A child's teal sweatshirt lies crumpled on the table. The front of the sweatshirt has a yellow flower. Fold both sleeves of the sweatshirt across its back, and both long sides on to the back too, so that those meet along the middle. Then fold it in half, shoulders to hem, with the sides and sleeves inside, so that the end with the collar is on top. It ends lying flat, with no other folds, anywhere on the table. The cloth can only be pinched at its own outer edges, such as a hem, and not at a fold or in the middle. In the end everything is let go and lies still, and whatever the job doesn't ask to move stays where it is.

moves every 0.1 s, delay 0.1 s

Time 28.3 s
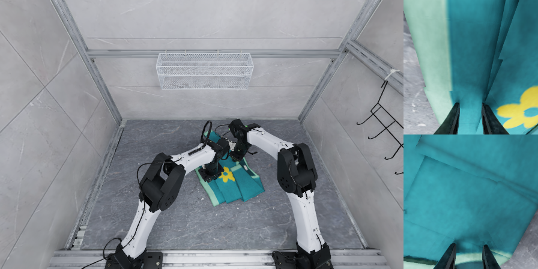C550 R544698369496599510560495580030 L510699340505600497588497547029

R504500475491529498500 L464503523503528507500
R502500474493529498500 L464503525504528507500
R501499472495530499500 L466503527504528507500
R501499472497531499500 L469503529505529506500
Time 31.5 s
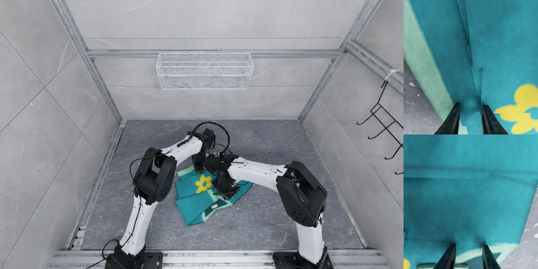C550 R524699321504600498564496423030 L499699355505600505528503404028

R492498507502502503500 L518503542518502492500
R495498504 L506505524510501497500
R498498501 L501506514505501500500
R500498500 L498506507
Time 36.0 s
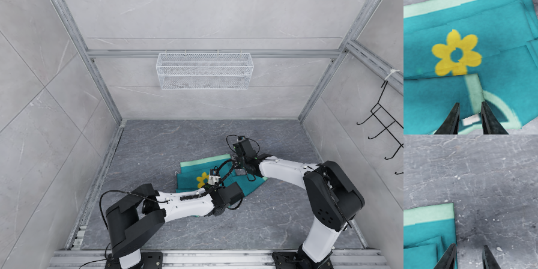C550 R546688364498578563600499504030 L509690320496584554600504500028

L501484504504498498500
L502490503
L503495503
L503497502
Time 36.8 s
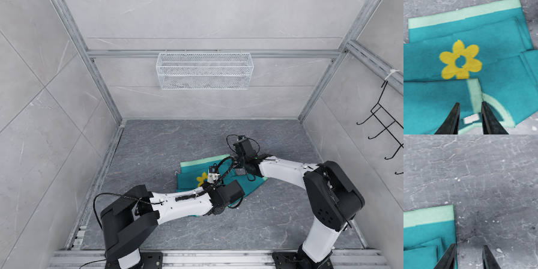C550 R546688364498577563600499504030 L509685321497582557600503502028

L502502499497498499500
L504504499495496499500
L507509497490492498500
L509517493485489499500
L507527489481487500500
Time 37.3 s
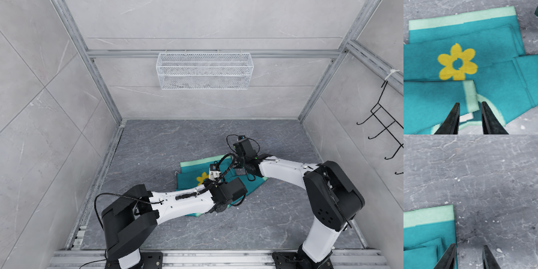C550 R546688364498577563600499504030 L512683322497583556600499507028

L503531487479486500500
L499531487482488501500
L497529488485491501500
L496528489488494501500
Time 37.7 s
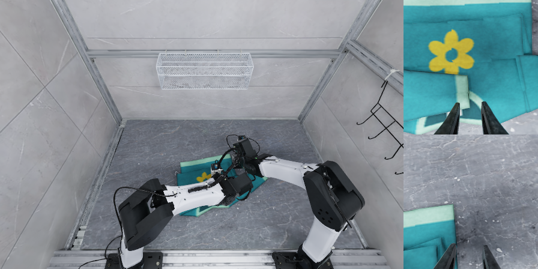C550 R546688364498578563600499504030 L515687322493589545598498519028

L497526490490496501500
L497521492491498501500
L497522493493499502500
L497523494493499502500
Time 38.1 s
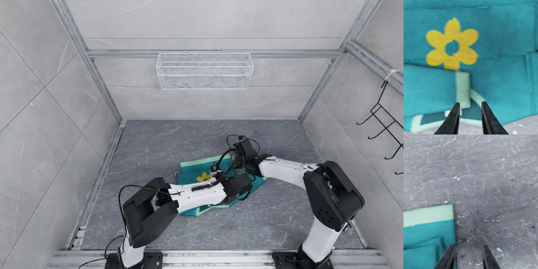C550 R546688364498578563600499504030 L515690320492591540597499523028

L497525494494499502500
L498524494494499502500
L498521494494499501495
L497519494494500501495
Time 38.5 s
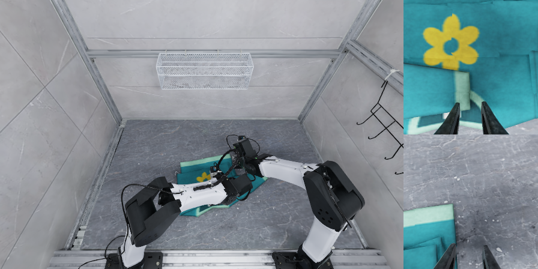C550 R546688364498578563600499504030 L515692320491591540597500523027

L497518494495500501495
L496518493495500502495
L495518493494500502495
L494517493495500502495
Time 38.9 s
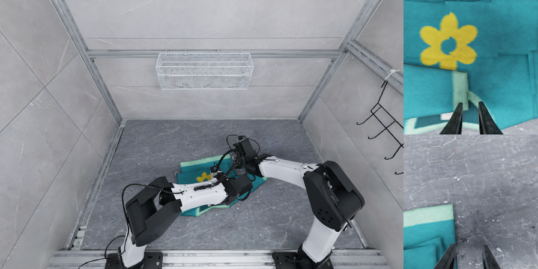C550 R546688364498578563600499504030 L515693320492592539597499523019

L495512495496500502495
L498506497498500501495
L500501499499500500495
L500499500500500500495
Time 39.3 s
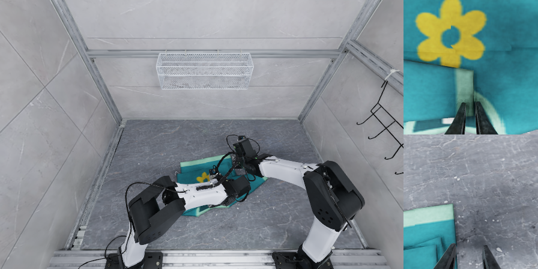C550 R546688364498578563600499504030 L514697319490593535597502523013

L500499500500500500495
L500499501500500500495
L500499501500500500495
L500499500500500500508
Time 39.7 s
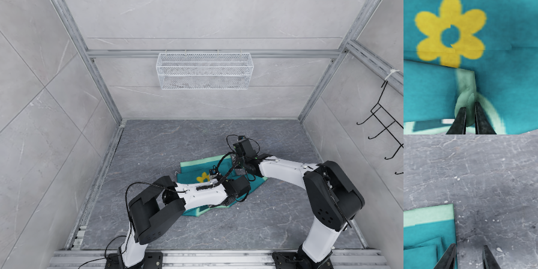C550 R546688364498578563600499504030 L514697319490593535597502523011

hold
hold
hold
L499491500501500499490
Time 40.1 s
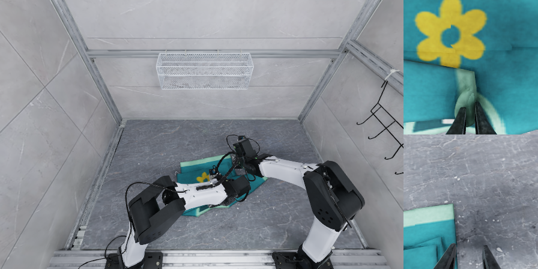C550 R546688364498578563600499504030 L514697319490593535597502523011

L497484500501500497490
L493464499502500492490
L489444498502500488490
L482429498503500484490
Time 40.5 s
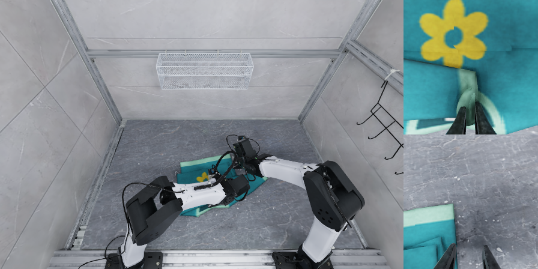C550 R546688364498578563600499504030 L513693319492593535597499524011

L477427497503501483490
L467436493502502484490
L461444490501503485490
L456452488501503485490
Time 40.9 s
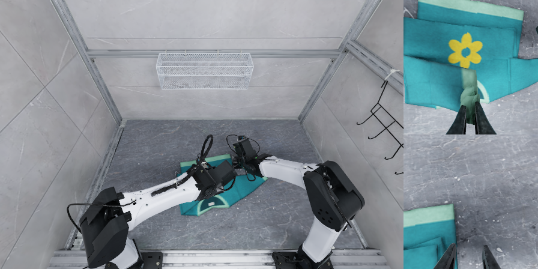C550 R546688364498578563600499504030 L505671319510592539594479526011

L453456487502504484490
L449464486502505483490
L446471486503505483490
L445482486503506482490
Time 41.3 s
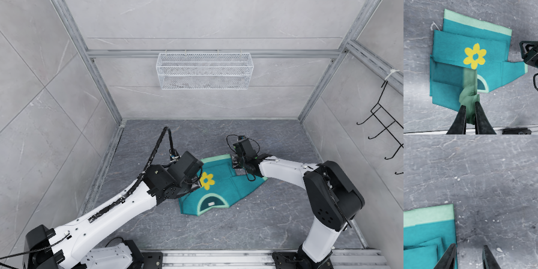C550 R546688364498578563600499504030 L487657317524588542588462529011

L447490485503508482490
L450501484504510483490
L454508484505512483490
L460518484505514486490
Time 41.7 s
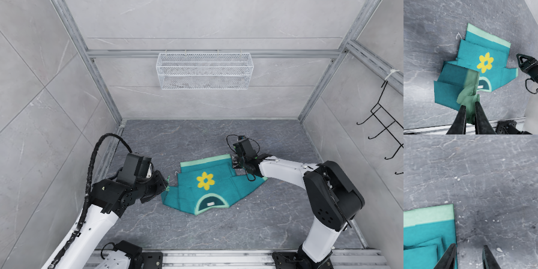C550 R546688364498578563600499504030 L463655314535582545578448535011

L465524486506516489490
L473531487508518492490
L476538490509517494490
L482544493510516497490
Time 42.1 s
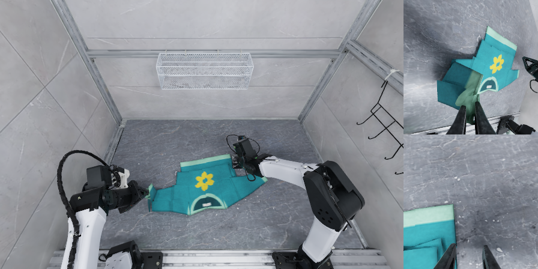C550 R546688364498578563600499504030 L446666310543579544572440536011

L484545497511514499490
L489535503512512501490
L489525507513510504490
L493515505510508505490
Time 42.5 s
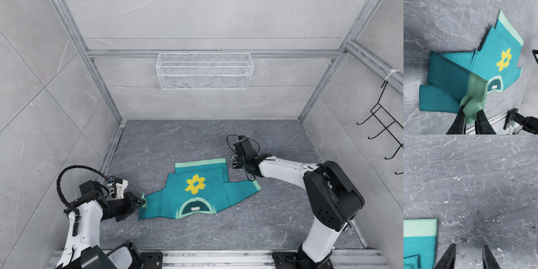C550 R546688364498578563600499504030 L441681306552575540570435531011

L496504506509506504490
L498499507508504503490
L500498505506503502490
L500498504505502501490
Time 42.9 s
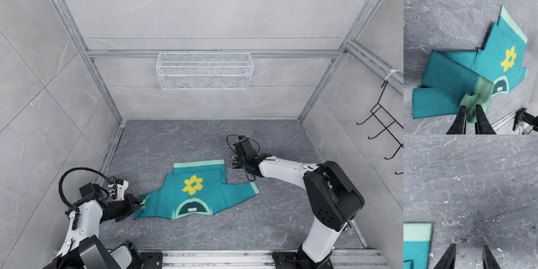C550 R546688364498578563600499504030 L439684307551575541573437525011

L501498503504502501490
L501498503504501500490
L502498502503501500490
L502499501
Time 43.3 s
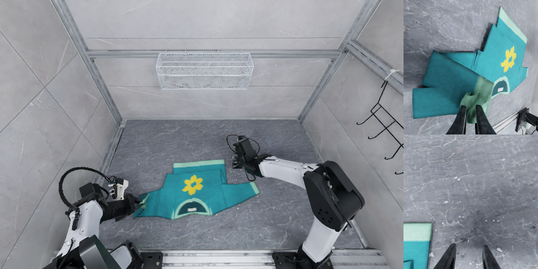C550 R546688364498578563600499504030 L439684308551575542574437523011

L501498501
hold
hold
hold
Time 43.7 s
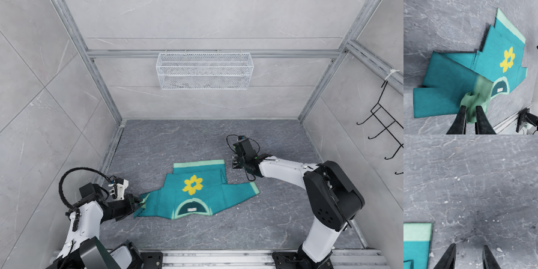C550 R546688364498578563600499504030 L439683308551574544574436521011

hold
R492500496500499500500 L495496500499500503490
R484500492500498500500 L491493500499500507490
R469500484500496500500 L481487500498500512490
R457501478500495500500 L470483500497500517490
R460502478500496499500 L462485500496500517490
R471503482 L459492496495499515490
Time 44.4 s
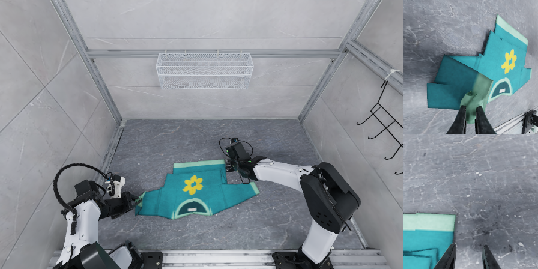C550 R534688360492578563599501511030 L435679309544578545580443520011

R489502491500502498500 L460502494494500510490
R500501497500503497500 L461508493494501507490
R505501500500503497500 L466509494495502505490
R506501500501503497500 L471508495496502505490
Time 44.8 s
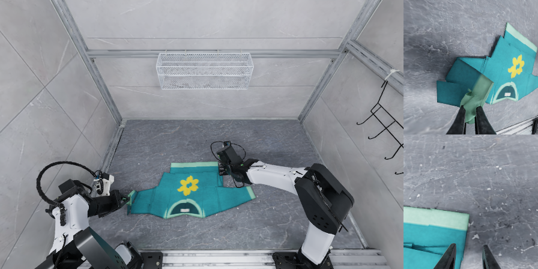C550 R528688356491578562599502513030 L423678309538581544583449523011

R506501499501502497500 L481504496497503505490
R505502499501502497500 L488502496497502505490
R504502498 L492500497497501504490
R503502498 L492500497497500503490
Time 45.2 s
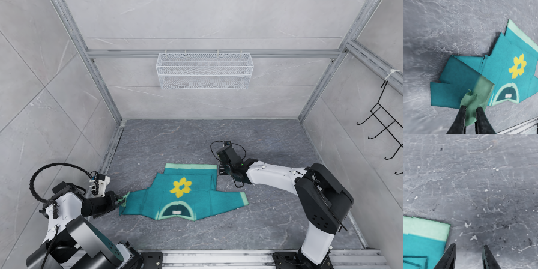C550 R529688357493577563599500511030 L419680309538582543584450522011

R502503497 L492500497497500503490
R501503497 L493500497497500503490
R501503498 L494500497497500502490
R501503498 L496501497
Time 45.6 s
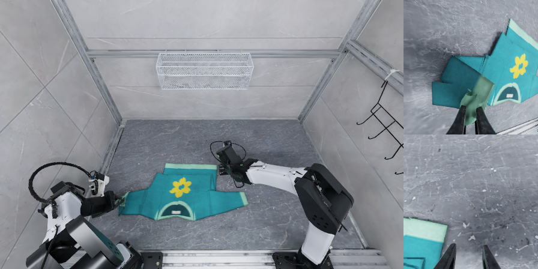C550 R529688357494577563599499510030 L418680309536583543585452521011

R501503498 L498501498
R501502498
hold
hold
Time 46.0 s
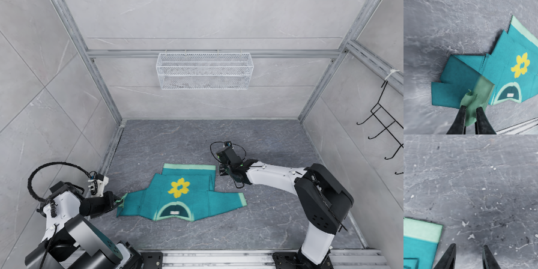C550 R529688356494577563599499510030 L417680308536584541585453523011

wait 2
R493502497500502501500
R486504495499505501500
R476507491499509501500
R472505492500511501500
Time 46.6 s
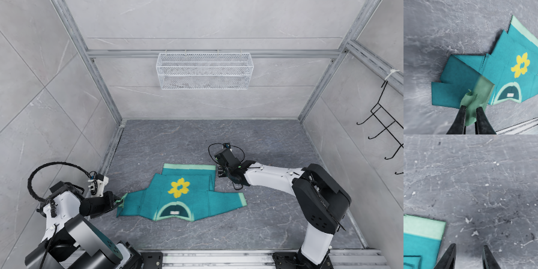C550 R527690354496578562600499509030 L417680308536584541585453523011

R473501495502512502500
R486497499502510501500
R493499502502510501500
R496502503502509500500
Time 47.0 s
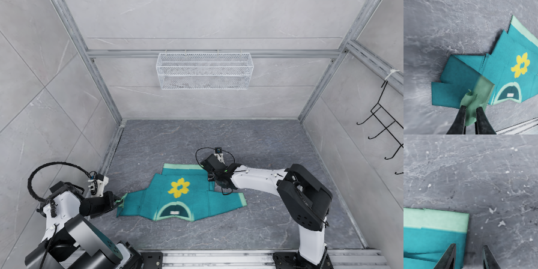C550 R518693351499579562600499502030 L417680308536584541585453523011

R493504502502507500500
R491504501501506500500
R493501502502505501500
R496499504502504501500
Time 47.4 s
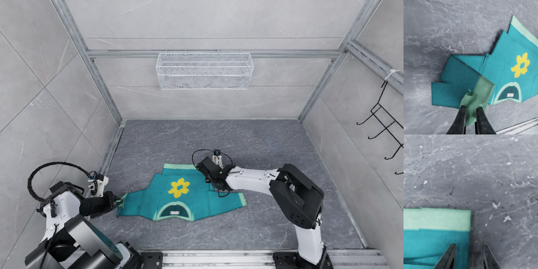C550 R516696350503579561600499496030 L417680308536584541585453523011

R498501504502503501500
R498503505
R498504505
R497501505502501501495
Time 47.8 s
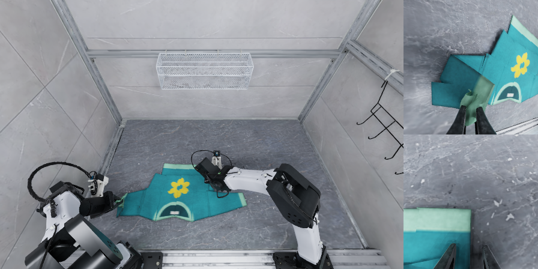C550 R516698350505579561600499494030 L417680308536584541585453523011

R497500505502501501495
R498500504502501500495
R499500503501500500495
R499500503501500500495
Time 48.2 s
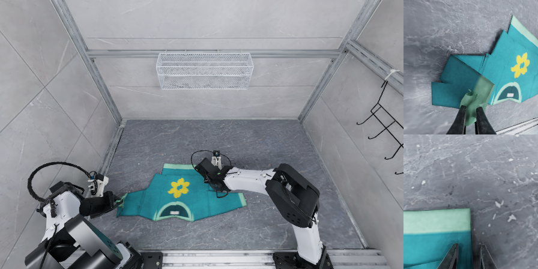C550 R516698350504578562600500494024 L417680308536584541585453523011

R500500503501500500495
R500500503501500500495
R500500502501500499495
R501500502500500499495
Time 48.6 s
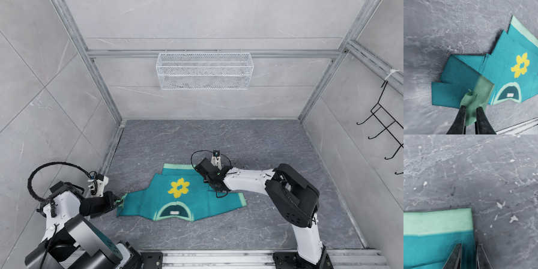C550 R515698350504578563600500493017 L417680308536584541585453523011

R500500502500500499495
R500500501500500500495
R500500501500500500495
R500500500500500500495
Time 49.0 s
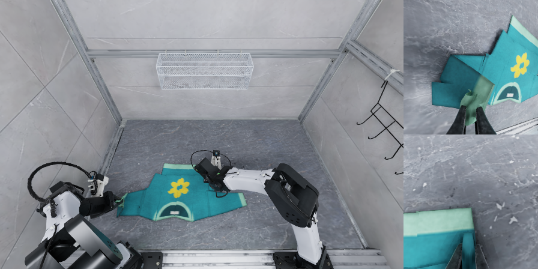C550 R515698351504578563600500493013 L417680308536584541585453523011

R500500500500500500508
hold
hold
hold
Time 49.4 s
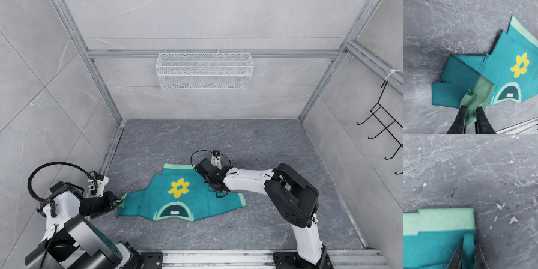C550 R515698351504577563600500493012 L417680308536584541585453522011

R504499501500500500490 L501499501
R509499502 L502498501
R518498505 L504496503500499499490
R528497506 L506493505501499498490
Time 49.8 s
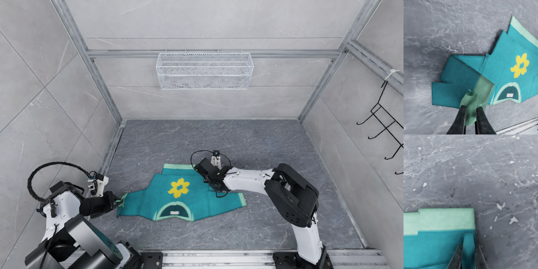C550 R516698351504577563600500494012 L417680308536584541585453523011

R538497507 L509492506501499497490
R540496506 L510492507501499496490
R536496505498498501490 L512494506501499495490
R534496505498497501490 L512497506501499494490
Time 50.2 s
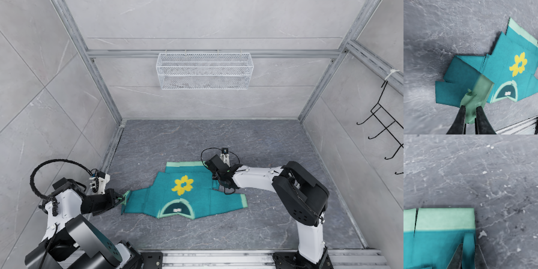C550 R527698355507576564600499491012 L420678310538583542584450522011

R533496505498496502490 L511501505501499493490
R534496505498496502490 L511505505501499493490
R533496505499497502490 L510510505500499493490
R533496505499497501490 L511515504499499493490
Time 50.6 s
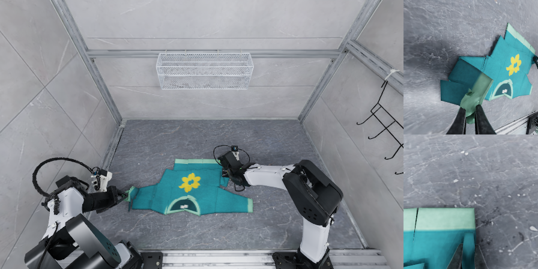C550 R539698358507577563600499491012 L423677313543578544580444521011

R525496503499497501490 L509517500498499494490
R519496501499497501490 L507518497496499496490
R511496498 L502517494495500500490
R507496497 L500517492494500502490
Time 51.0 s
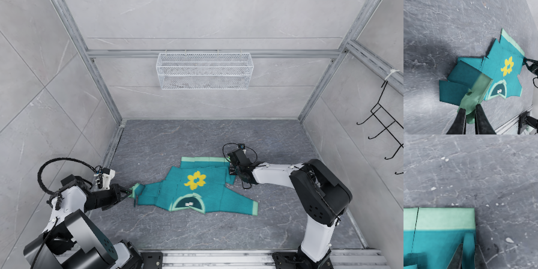C550 R546698360506578563600499492012 L426677316550572548575436518011

R506496496 L499518490493500503490
R505496496 L499518489493500503490
R505496496 L499518489493500503490
R505496496 L499518489493500503490
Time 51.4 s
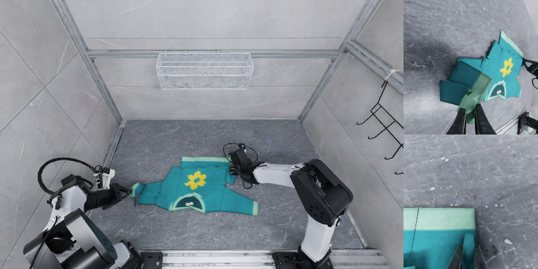C550 R546698360505578563600499493012 L426677317550572548574436518011

R504496496 L499516490493500503490
R503496498 L497515490493500504490
R502497500 L497515490493500504490
R502498500 L497515490493500504490
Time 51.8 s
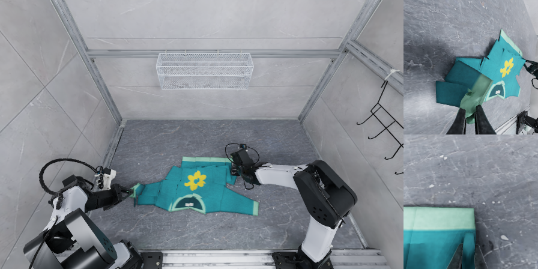C550 R547697359503578562600500494012 L427678316551571548574435518011

R501498501 L496513491494500504490
R501498501 L495512493495500505490
R501499501 L495509494496500504490
L496505497497500503490
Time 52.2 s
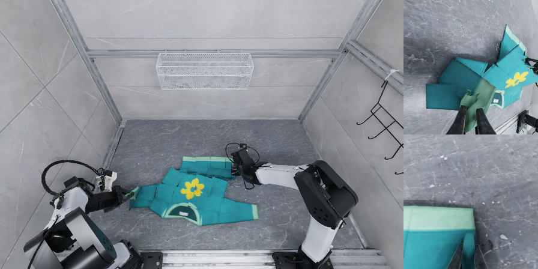C550 R547697359503578562600500494012 L427681314550574544575437521011

L498499501
L499496502
L500496503
L500496503
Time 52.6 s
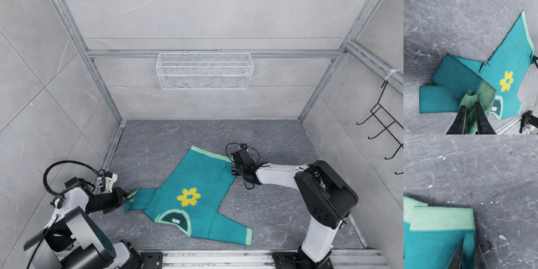C550 R547697359504578562600500494012 L426682313549576542576439523011

L500496502
L499497502
L499497502
L499497502
L499497502
L500497501
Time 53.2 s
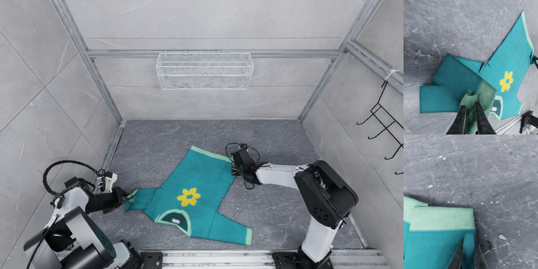C550 R547697359504578562600500494012 L426682314549576543576439522011

L500498501
hold
hold
hold
hold
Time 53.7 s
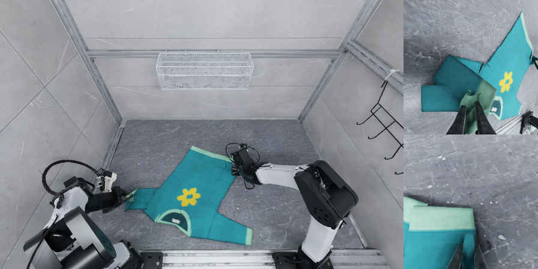C550 R547697359504578562600500494012 L426681314548576543576439522011

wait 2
R500499501 L501494500501501500490
R500499502500501500490 L501489500
R502500504500503500490 L501479500501503500490
R503500505500505501490 L502472499500505500490
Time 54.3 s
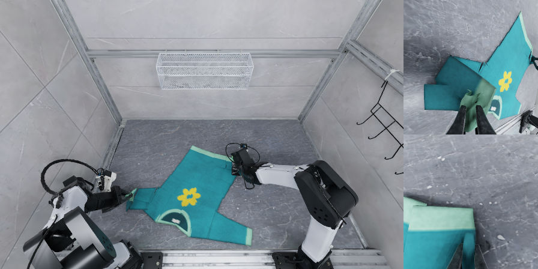C550 R548697359505578562600499493012 L425680314549576543576439522011

R506500512500507501490 L502475498500507500490
R509502517500508502490 L504481496499509498490
R514504522499510502490 L506495494498510497490
R518507524498510502490 L505504494498511496490
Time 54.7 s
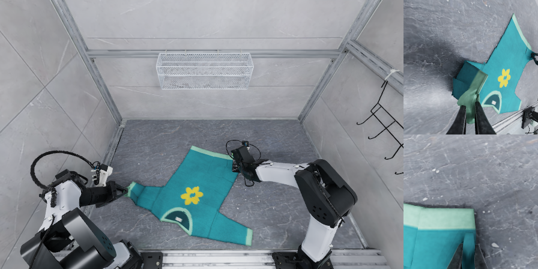C550 R550695363509576564599499487012 L423673316548577542580442516011

R519508524498510502490 L504516495499510496490
R518508524498509502490 L502522496500510497490
R514508520498507501490 L502522498500509498490
R510508516498505501490 L503520498501507499490
